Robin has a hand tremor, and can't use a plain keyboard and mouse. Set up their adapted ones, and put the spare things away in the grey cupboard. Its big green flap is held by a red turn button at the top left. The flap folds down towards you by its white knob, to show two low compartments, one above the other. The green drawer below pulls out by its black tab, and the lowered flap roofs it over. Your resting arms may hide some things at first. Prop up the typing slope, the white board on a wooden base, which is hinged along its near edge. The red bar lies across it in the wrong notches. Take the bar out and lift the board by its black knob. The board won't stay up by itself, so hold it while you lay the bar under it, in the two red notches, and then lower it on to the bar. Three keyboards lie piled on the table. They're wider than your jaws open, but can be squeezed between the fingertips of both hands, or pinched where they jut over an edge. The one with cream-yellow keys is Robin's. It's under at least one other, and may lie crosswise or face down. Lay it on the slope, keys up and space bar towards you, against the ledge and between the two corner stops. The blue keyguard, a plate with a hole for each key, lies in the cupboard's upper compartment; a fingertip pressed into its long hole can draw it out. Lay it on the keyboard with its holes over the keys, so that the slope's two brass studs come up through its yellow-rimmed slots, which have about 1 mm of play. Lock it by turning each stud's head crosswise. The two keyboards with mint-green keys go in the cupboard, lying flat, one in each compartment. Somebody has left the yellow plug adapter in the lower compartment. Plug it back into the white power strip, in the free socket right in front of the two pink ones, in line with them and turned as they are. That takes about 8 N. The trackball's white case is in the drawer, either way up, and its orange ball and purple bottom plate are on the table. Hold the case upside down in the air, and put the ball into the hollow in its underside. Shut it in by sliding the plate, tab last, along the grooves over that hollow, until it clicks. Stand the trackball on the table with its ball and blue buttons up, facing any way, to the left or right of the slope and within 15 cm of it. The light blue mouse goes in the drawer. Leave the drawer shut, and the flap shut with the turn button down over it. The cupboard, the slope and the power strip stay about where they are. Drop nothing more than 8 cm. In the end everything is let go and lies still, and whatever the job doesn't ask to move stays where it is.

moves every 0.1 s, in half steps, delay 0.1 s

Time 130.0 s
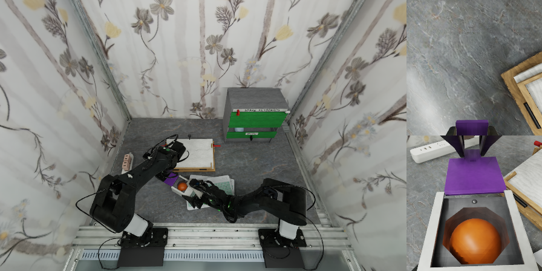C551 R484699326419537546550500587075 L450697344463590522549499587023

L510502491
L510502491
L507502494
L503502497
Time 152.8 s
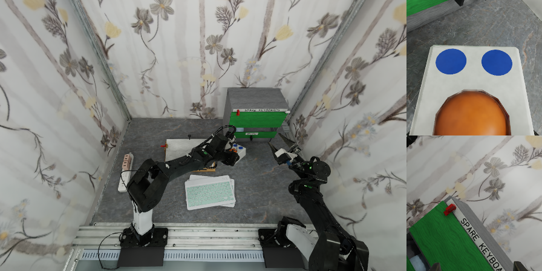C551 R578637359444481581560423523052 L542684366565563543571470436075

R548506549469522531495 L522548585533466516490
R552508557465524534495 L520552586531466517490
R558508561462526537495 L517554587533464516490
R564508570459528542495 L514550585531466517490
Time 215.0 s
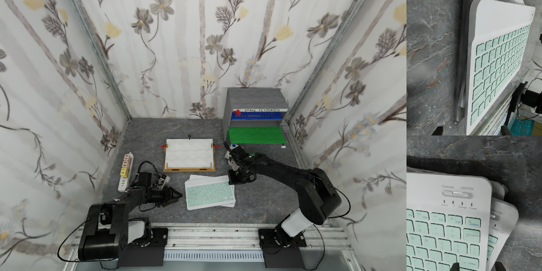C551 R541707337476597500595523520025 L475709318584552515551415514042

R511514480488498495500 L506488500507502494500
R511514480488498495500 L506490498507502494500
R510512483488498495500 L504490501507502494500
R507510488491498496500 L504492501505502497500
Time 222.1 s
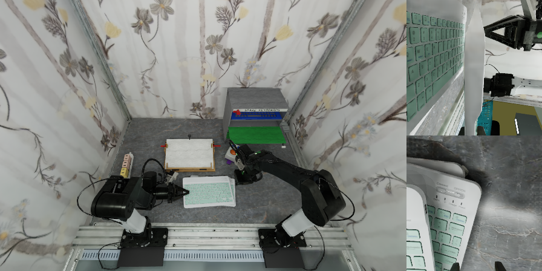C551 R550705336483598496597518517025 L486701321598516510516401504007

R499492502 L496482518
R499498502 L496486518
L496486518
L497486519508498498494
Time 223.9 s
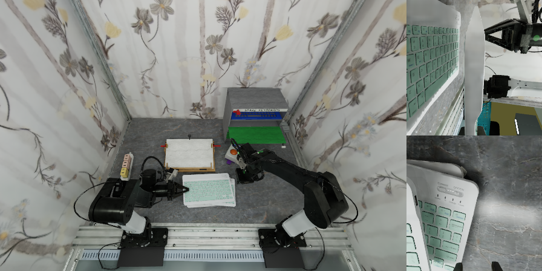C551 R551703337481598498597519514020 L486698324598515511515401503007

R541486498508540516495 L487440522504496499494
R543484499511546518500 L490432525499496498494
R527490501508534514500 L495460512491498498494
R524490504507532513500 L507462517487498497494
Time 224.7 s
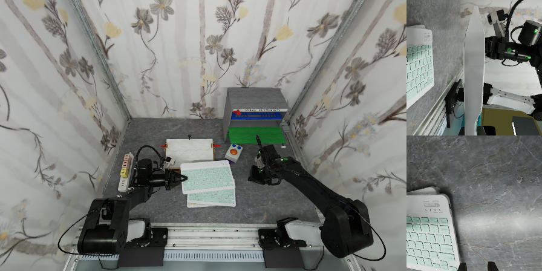C551 R563696338470594517593533482014 L485681331598511514511401499007

R524488506506532515500 L547448562505490497494
R525486508506534515500 L554456573503486497494
R524488506506532515500 L558462578503482497494
R524486506508534514500 L565464580505482495494
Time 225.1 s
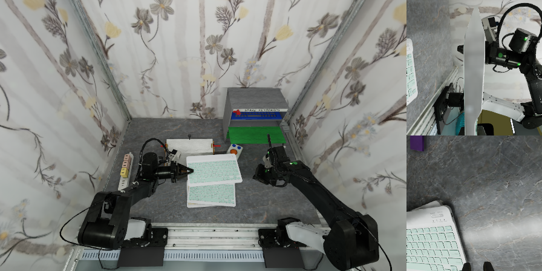C551 R568692339468591527586540469010 L493673337599509511509400498007

R516494506505524511500 L546476566505482497494
R514492507505524511500 L549480568505480495494
R517492510505526513500 L557480568505482495494
R521486511508532514500 L572478576507484494494
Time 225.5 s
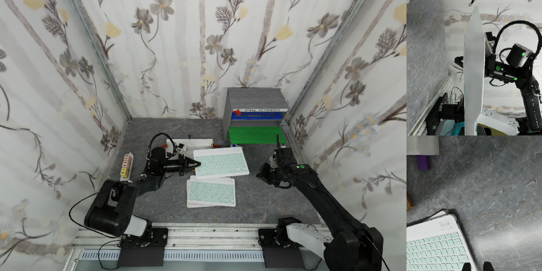C551 R572689339467588534579546459010 L501671344599507513508400498007

R515490509507524511500 L554482562507482496494
R515490509507524511495 L554484562507482494494
R517490510507526513495 L560486563507482494494
R524486512508532514500 L577488573507486494494
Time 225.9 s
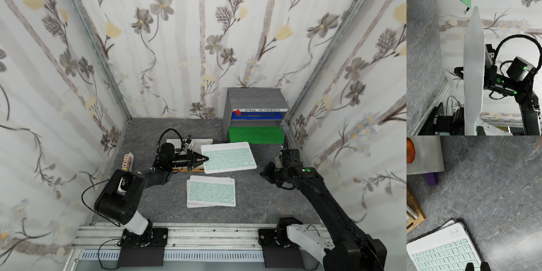C551 R575686340468585542570551451003 L511669350599506513506400498007

R516490512507524511505 L557490559507484494494
R516490512507524511500 L556490558505484495494
R518490514507526513496 L563492558504486493494
R525484516510532514500 L581490565504488493494
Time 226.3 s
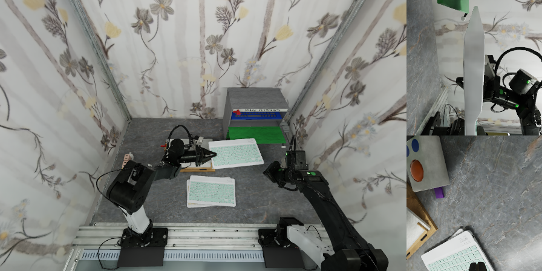C551 R579683341470582549559557443000 L521669357599505512505400498007

R518488514507524511500 L561494552504488493494
R519486516507528513500 L561496550502488493494
R523484517508532514500 L561498550502488491494
R525480516510532514500 L563496552502488491494
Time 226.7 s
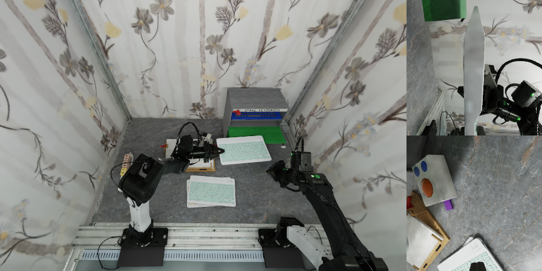C551 R581680342472579555549561438000 L530669362599503511504400498007

R530476519512536515500 L561500542502488491494
R530478519512536513500 L551500536502488493494
R530480519512534513500 L545496536502488493494
R528482520511532512500 L531494531504486493494
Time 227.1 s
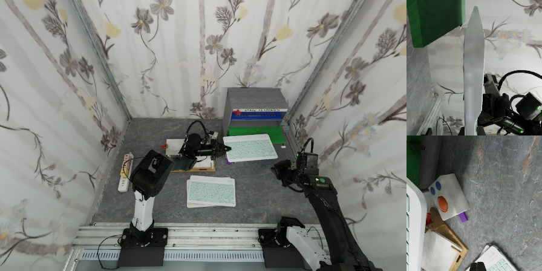C551 R585676343476574562534567434000 L538670365600502509502400500007

R527484518511530510500 L519496526503486495494
R525488518508526508500 L512498524503486495494
R527490516508524506500 L512496522505486495494
R522494515507518502500 L512496522505486495494
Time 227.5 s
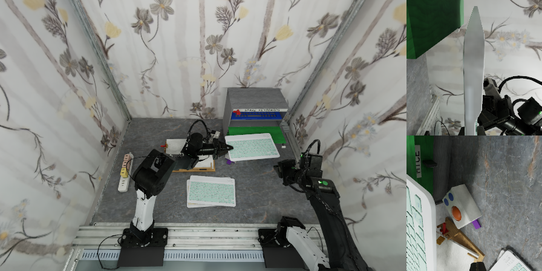C551 R588673344479571567522571433000 L540670366600501509501400501007

R521492515507518502500 L512496522505486497494
R521490515509518502500 L509496520505488497494
R522488515509520502500 L506496515503490497494
R521490515508516500500 L501494512503492497494
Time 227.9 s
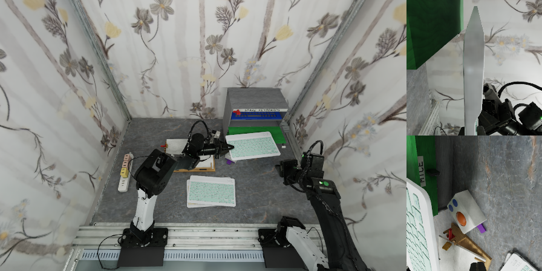C551 R589672344482570569515572432000 L541670368599501513501400500007

R516494514508512498500 L500496506
R514496513506508498500
R514496513505508497500
R511498512505506497500
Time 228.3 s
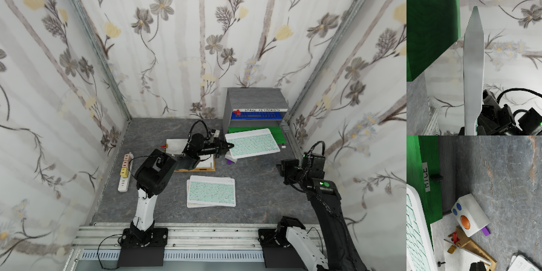C551 R590672345483569570512572432000 L541670369599499516499400498007

R511498512505506497500
R509498510505504497500
R506502507
R503504503
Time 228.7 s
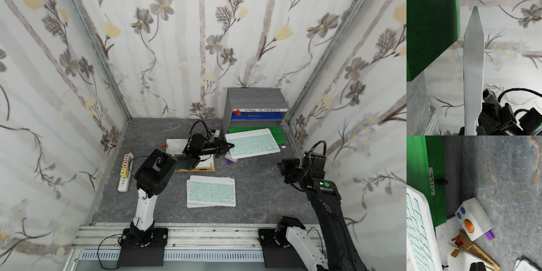C551 R592671346486567572511574434000 L541670369599499516499400498007

R500506500
hold
hold
hold
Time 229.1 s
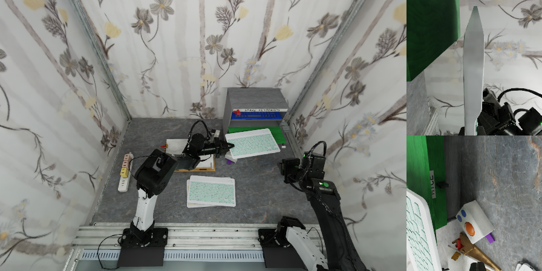C551 R592671346487567573511574434000 L542670369599499516499400498007

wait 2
L519506508497500503494
L538512513493500504494
R501492504 L553514521491500504494
R503486510 L558518524487500507494
R499476521 L544520534487498507494
R494460531 L532518543489496507494
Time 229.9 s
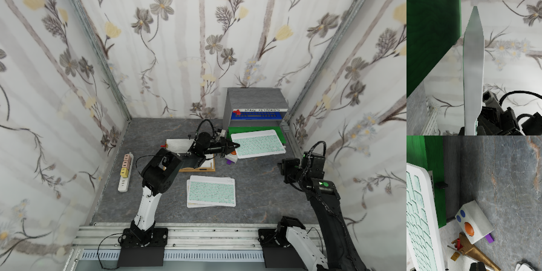C551 R592671347487568572511574433000 L550671371599500513500400500007

R484454541499500502500 L514514554491494506494
R475460546491502506500 L503512559493494506494
R471472541478508512500 L496508563493494506494
R476482533467512517500 L492506564495494503494
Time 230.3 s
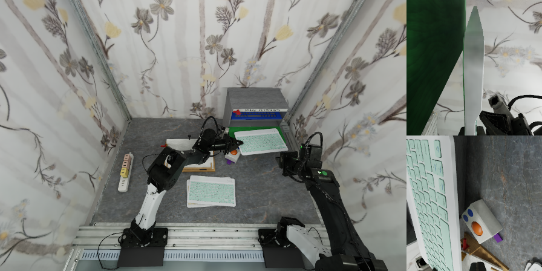C551 R590667353485570570510571431000 L555672376599502513502400503007

R478492525459516519500 L487506568495496503494
R476498519454516520500 L484508566495496503494
R462506522452516521500 L487510561495500503494
R454512529450516523500 L489508559
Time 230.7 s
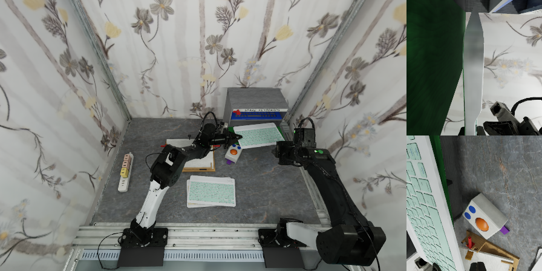C551 R586666361482580558499558419000 L554672386599502516502400503007

R446520539474508511500 L490508554497502505494
R447522543494502502500 L490508548
R458514530507500496500 L489510536
R472508536522498490500 L488510532500500506494
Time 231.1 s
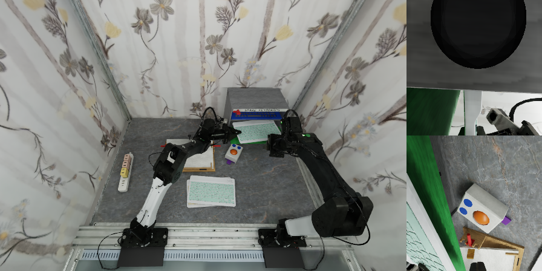C551 R578668367479585548495548412000 L554672394599502516502400503007

R484514539531496484500 L486510533500500506494
R486512543540492479500 L487508537504500507494
R489494546546490478500 L483508538504500507494
R495476543543492482500 L483510529504500507494
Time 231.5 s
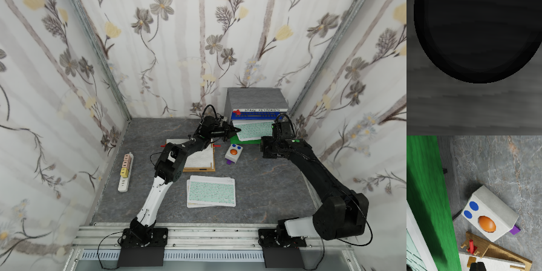C551 R575674371483581556500557418000 L554672398599504516503400502007

R497472542538492486500 L484512527502500508494
R497476536532492487500 L486512524502502508494
R494484531527492487500 L488510526504502507494
R493486522522494488500 L487510520502500506494
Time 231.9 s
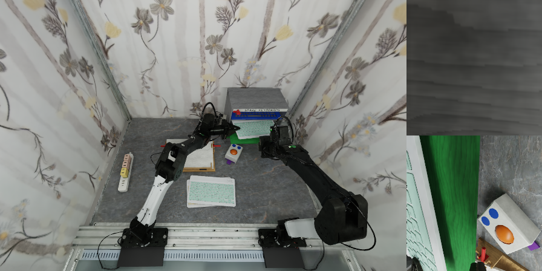C551 R575674376486572567506569428000 L553672401599505516505400501007

R495484520516494492500 L486510516
R499484521513496495500 L487508512
R502490522509496496500 L488506509
R503496518505498497500 L488504509
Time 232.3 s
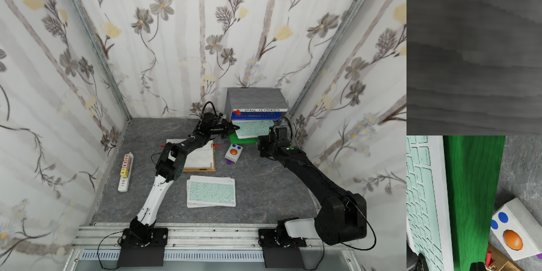C551 R574673379486568572509573433000 L553673402599506516506400501007

R502500514 L488504509
R498502509 L488502509
R500500508 L491502506
R500500506 L497502503
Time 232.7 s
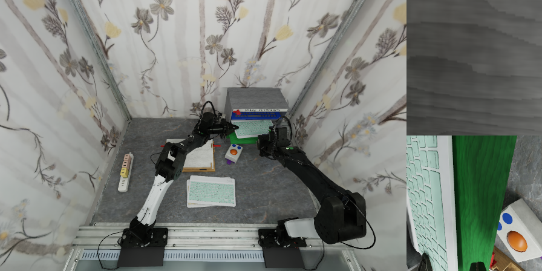C551 R574673380486567573510574434000 L552673403598507516507400501007

R500500506
R499496504 L503502497
R499494504 L503500497
R501492504 L503500497
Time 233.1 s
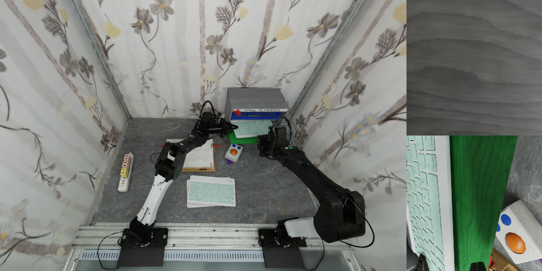C551 R574674380486568572511574433000 L551673404598508516508400500007

R501492504 L503500497
R501492504
R501494502
hold
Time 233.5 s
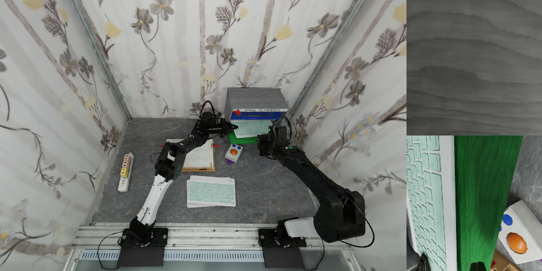C551 R574673380486567573511574434000 L551673404598508516508400500007

hold
hold
L500500500500500500514
L500500500500500500512
L500498500502500499510
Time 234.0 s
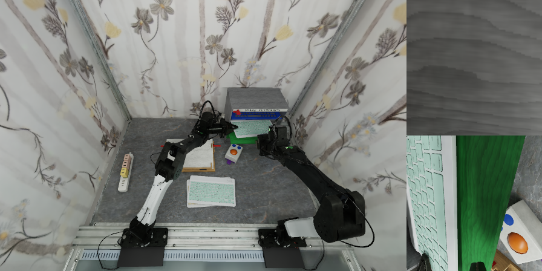C551 R574673380486567573511574434000 L551673404598507516507400500013

hold
hold
hold
L494502502497500511506
L488498501495498520506
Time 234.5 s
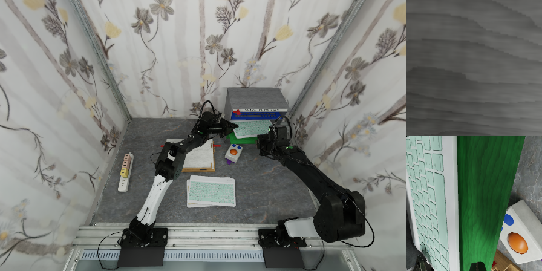C551 R574673380486567573511574434000 L551673404598507516507400499020

L482498501491496527509
L477498498490494532506
L467502494488492526500
L459502492491490519500
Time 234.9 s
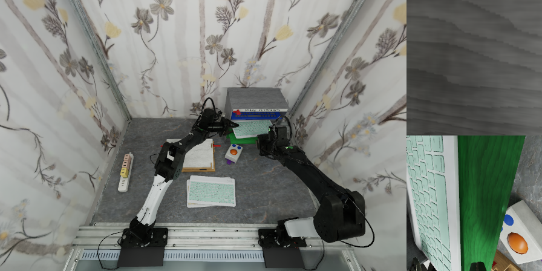C551 R574673381486567573511574434000 L551673403597518515518402501030

L453500494493490512500
L447498495494488508500
L448498497495488505500
L446498498495486505500
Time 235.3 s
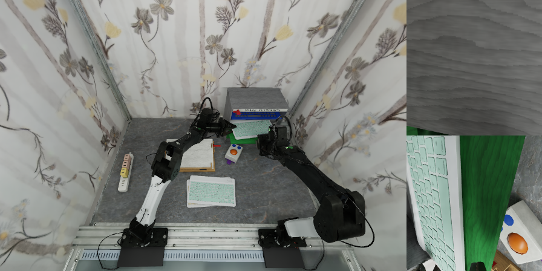C551 R574673381486567573511574434000 L547674402596521517521402503030

R500504515 L448498499497486503500
R501508527 L448498499497486503500
R499512537 L443498494497488505500
R498516540 L439498487496492507500
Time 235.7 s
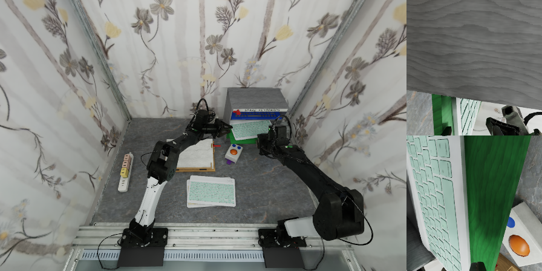C551 R574673382487567573511574434000 L541674401596521520521402503030

R495518528 L428502471494494510500
R494520518 L420502457494496510500
R494520510 L418502439494500510500
R495526505 L422500432496502509500
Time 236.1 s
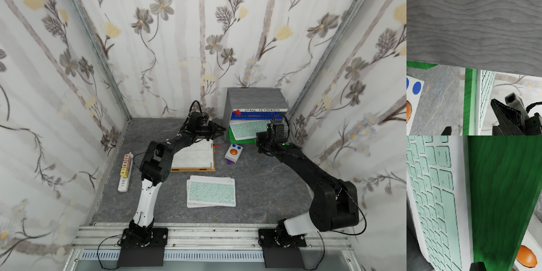C551 R574675386487567573510574434000 L532676398594525523525403506030

R496534501 L434502437498504507500
R495538505 L435510434498504507505
R495532514 L434518430496506509505
R496528516 L439518431496504507500
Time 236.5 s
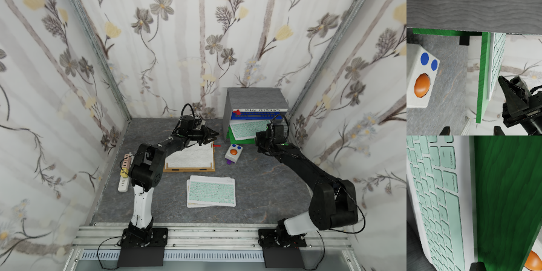C551 R574677388487566574510575435000 L522678390593528522528404505033

R497518521 L438514429496504507500
R496512524 L437516426496504507500
R496514524 L442518428496506507500
R494514524 L441524425494506508500
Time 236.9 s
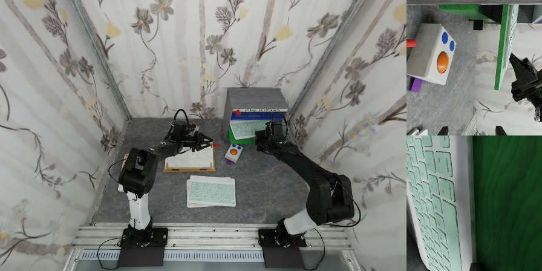C551 R574678391488566574510575435000 L513680381593531521531405505034

R494514524 L440528421492506508500
R493514522 L444530422492504508500
R493514522 L444530420492504508500
R492514525 L443532418492504508500
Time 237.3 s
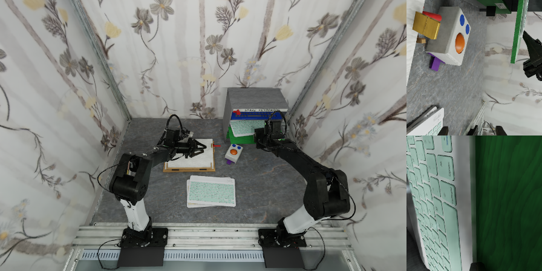C551 R574678395488566574510575435000 L504684371592535520535406504034

R492514523 L446532421490506509500
R492514523496496499500 L445536417489506507505
R492514523496494499500 L446538413489506507505
R493514520496496499500 L450540412487506507500
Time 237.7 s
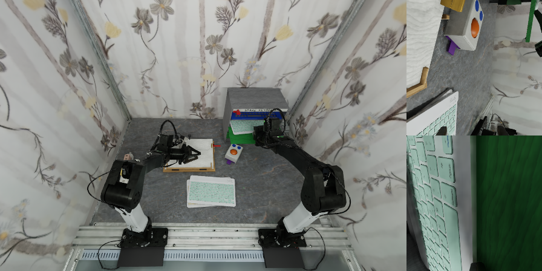C551 R574678399488566575510575435000 L497687364591538519538408503037

R493514522 L449540410487506507500
R493514522496496501500 L449540410489506507500
R493514522496496501500 L452540411487506505500
R493514522496496501500 L453542407487506505500
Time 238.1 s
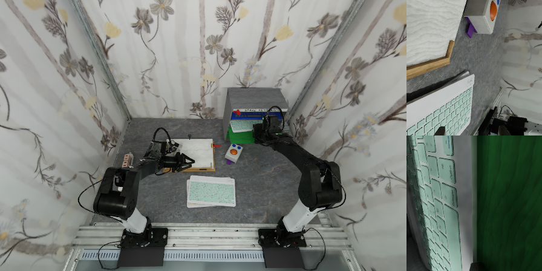C551 R574678403488565575510576435000 L489692354589542518542409503039

R494514524496494501500 L454544405487506505500
R492514523496494501500 L459542405487506505500
R492516523496494499500 L460544403487506505500
R492516523496494499500 L461548401486508504500
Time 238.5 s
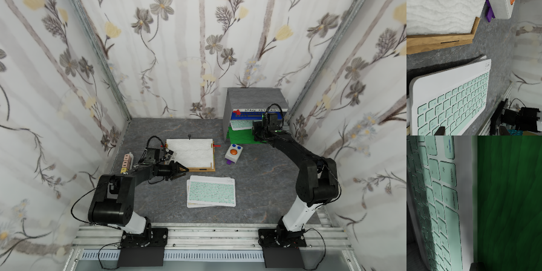C551 R574678407489565575510576436000 L482697345587545518545411503039

R491514521496494501500 L466546403485506504500
R492516525494494502500 L474546410484506502500
R491516527494494502500 L484542415486506502500
R490516534494494502500 L492534430487506499500
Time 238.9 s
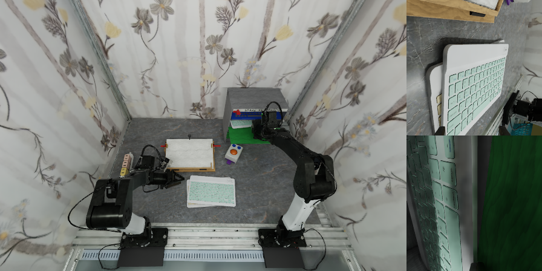C551 R574677411489565575510576436000 L476704336586549515549413503039

R490516532494494502500 L501528442485504500500
R491516521496494501500 L503518456487502497500
R493514512 L502514462485502498500
R494506485 L503512464485500498500
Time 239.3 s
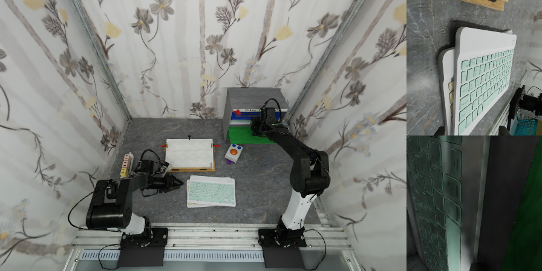C551 R573678415488566574511575435000 L476706333586549514549413502039

R495498464 L503510466485500498500
R494490446 L503510466485500498500
R494482429 L503510464483500498500
R494470431500498500514 L502508468485500498500
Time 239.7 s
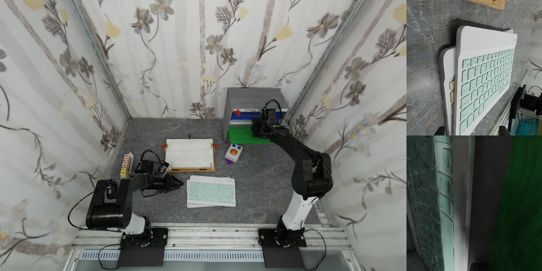C551 R574677411488566574511575435000 L476707332586549514550413502039

R498464436502502501510 L502504477489500497500
R500464446507506502527 L503500487493500498500
R501470456509510502518 L502496493
R499474465509512502511 L502494499
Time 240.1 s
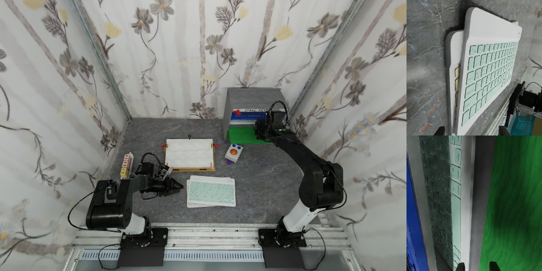C551 R576670403489563577509578438023 L476708329586550511549413507039

R498476476511512503521 L501496502
R499478482511510503521
R500480485511508503512
R499482488511508501500
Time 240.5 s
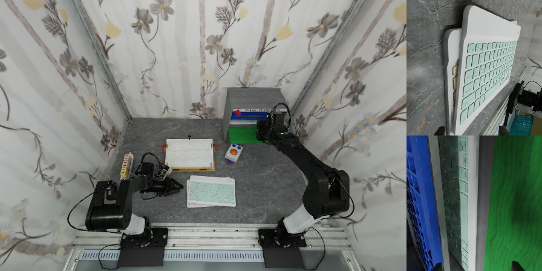C551 R577666400494559581505581441049 L476708328586549511549413507039

R497482488509506502500
R495482487509506502500
R495484487509506504500
R495490487507504502500
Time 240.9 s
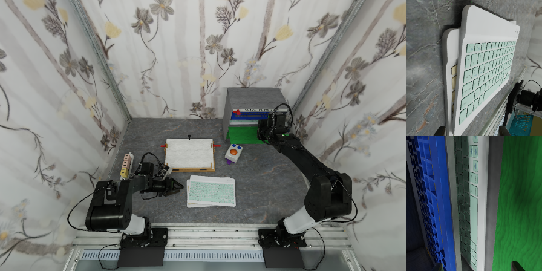C551 R578663400497555583503583445049 L476708328586549511549413507039

R493496489
R492500492
R489502490
R489502490
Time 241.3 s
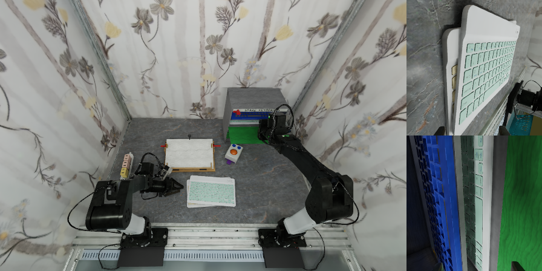C551 R578662399498553585502585447049 L476708328586549511549413507039

R490502492
R495500495
R498500499
hold
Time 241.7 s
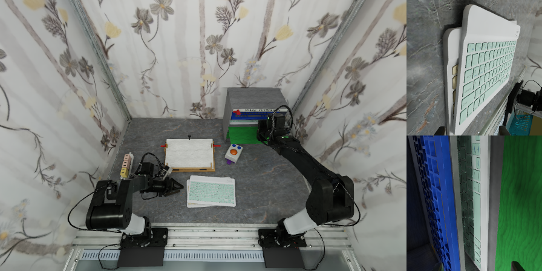C551 R577662398497553585501585447049 L476708328586549511548413507039

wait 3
R501504518
R501506537
R502508555
R504510569
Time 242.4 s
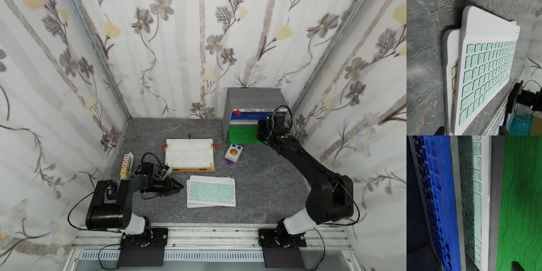C551 R577662400497553585501585447049 L476708329586549511549413507039

R504510571
R504508569
R506508563
R505510557
